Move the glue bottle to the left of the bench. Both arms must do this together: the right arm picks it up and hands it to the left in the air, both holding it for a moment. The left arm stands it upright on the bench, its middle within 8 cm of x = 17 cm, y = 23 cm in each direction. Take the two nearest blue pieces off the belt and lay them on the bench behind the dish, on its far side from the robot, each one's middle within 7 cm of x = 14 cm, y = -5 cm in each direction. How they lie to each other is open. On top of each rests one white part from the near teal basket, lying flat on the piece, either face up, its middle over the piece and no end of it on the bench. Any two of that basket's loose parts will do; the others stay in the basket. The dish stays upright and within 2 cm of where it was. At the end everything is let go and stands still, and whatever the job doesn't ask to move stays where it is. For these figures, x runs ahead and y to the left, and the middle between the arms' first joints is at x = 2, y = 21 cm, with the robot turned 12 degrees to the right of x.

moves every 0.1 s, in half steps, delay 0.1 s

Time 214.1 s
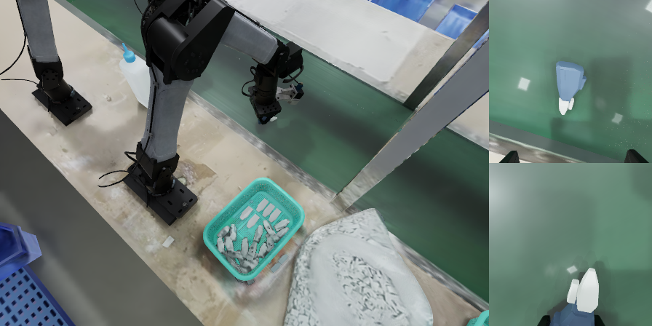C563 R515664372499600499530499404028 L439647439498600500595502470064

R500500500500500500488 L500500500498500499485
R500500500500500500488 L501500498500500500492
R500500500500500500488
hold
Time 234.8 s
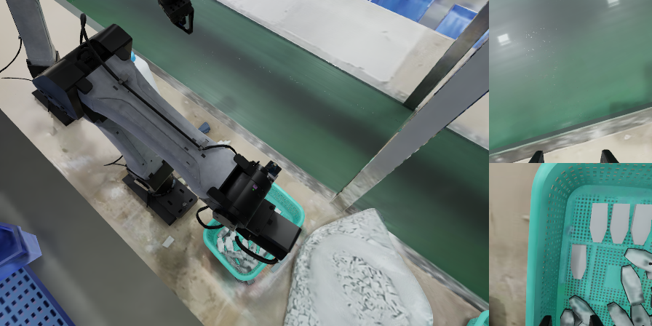C563 R499642293503597524576514437027 L460621420520597514552502414041

R498520499500502500495
R497540501500500500495
R499560502
R499570502
R505562498
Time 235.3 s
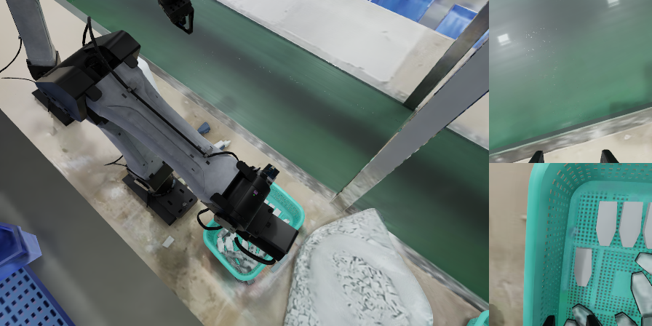C563 R498649294500597526576517437023 L460621420520597514552502414041

R508554495496500494500
R511544493496500494500
R508540495496500494500
R514528503496500494500
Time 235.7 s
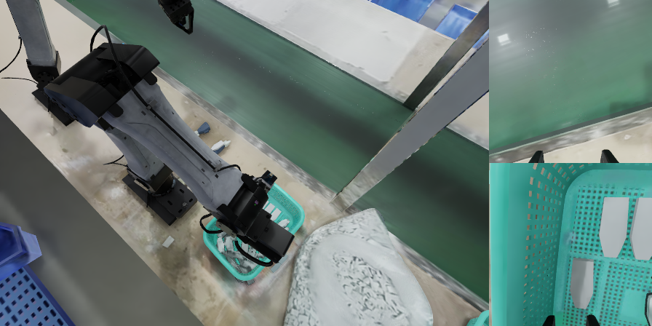C563 R498656293501597525576516437023 L460621420520597514552502414041

R517520513
R521514518
R519514522
R511512517
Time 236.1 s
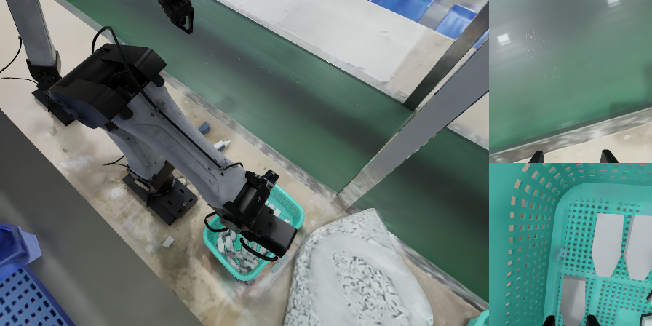C563 R501657295503597524578513438023 L460621420520597514552502414041

R505512510
R500510504
R499510504
R498508506
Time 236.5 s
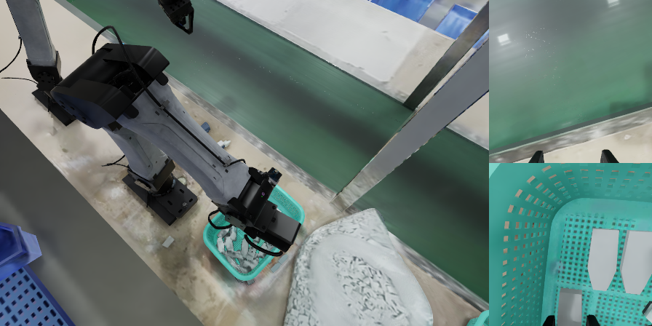C563 R502658296503597524577513437022 L460621420520597514552502414041

R498508506
R499506504
R499504502
hold
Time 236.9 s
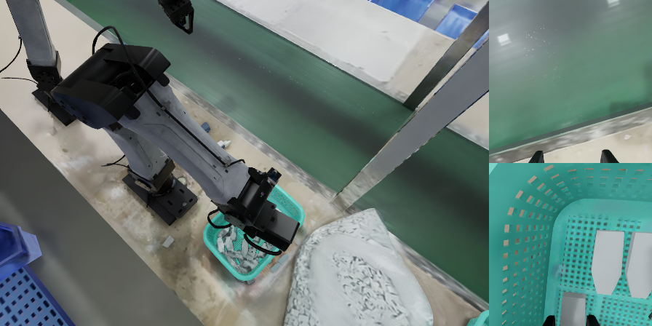C563 R502658296503597524576513437022 L460621420520597514552502414041

hold
hold
R499502502500500500483
R499502502500500500483
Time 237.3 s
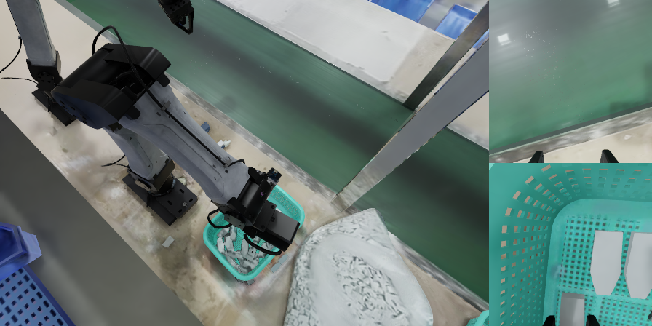C563 R502659296504597524576512437016 L460621420520597514552502414041

R497500501501500503491
R497500501501500503491
R497500501501500503491
R497482501
R497464501
R497426501
R505390498
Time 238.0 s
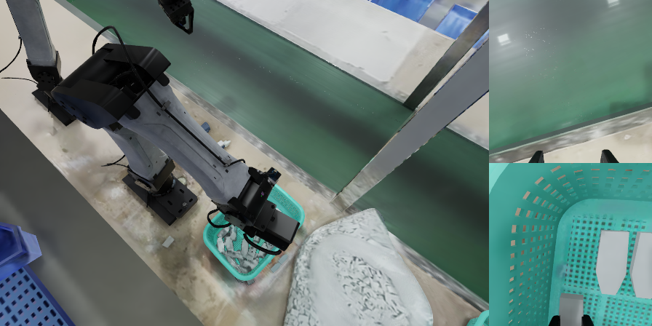C563 R501657297501597525576516437016 L460621420520597514552502414041

R492370521496502494490
R472368552497504497490
R438414597500508500490
R426456620499514502490
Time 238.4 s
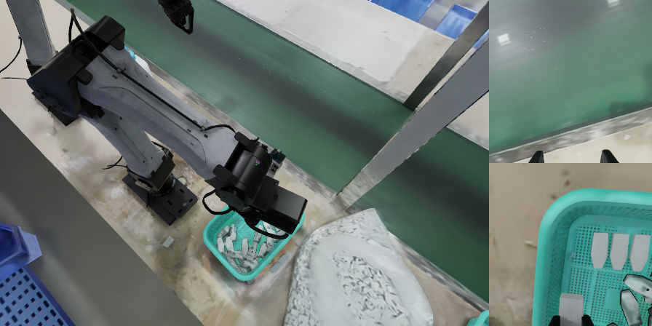C563 R501638303507597522578508437016 L460621420520597514552502414041

R418492629499520502490
R420506628497526501490
R433506618494532498490
R443506613493536495490
